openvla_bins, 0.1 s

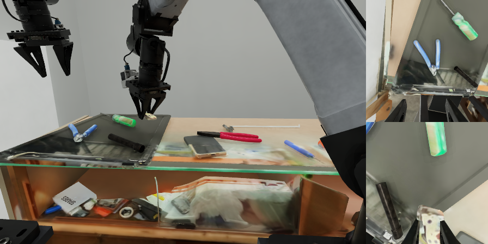R -104 -23 532, -19 87 45, 68 -21 70, 27. L -311 -124 463, 3 87 49, 99 -9 10, 52. Camera 205, -1 -96 -27

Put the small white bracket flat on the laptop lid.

125 130 131 129 134 130 0 127 125 125 133 133 130 129
